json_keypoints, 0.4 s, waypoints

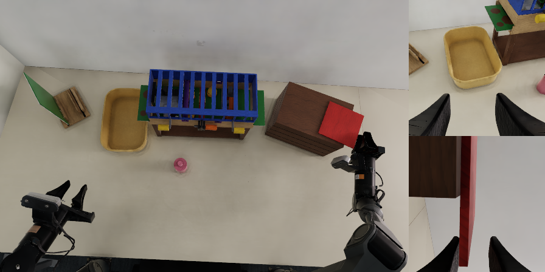R 474 -552 156, 99 -13 -3, 3 -1 100, 26. L 245 311 273, 81 -15 -57, -19 -98 0, 39. Camera 195 -3 1002, 28 -2 -96, 5 -100 3
{"right": {"points": [354.7, -536.6, 159.6, 472.8, -552.1, 132.8, 474.3, -552.7, 178.7]}, "left": {"points": [148.0, 329.2, 341.4, 239.0, 281.8, 272.6, 250.2, 339.6, 272.8]}}

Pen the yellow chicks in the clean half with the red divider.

{"right": {"points": [379.6, -510.5, 154.4, 497.4, -531.1, 129.0, 498.1, -531.9, 175.3]}, "left": {"points": [148.0, 329.2, 341.4, 238.9, 281.3, 272.5, 250.3, 340.2, 272.8]}}
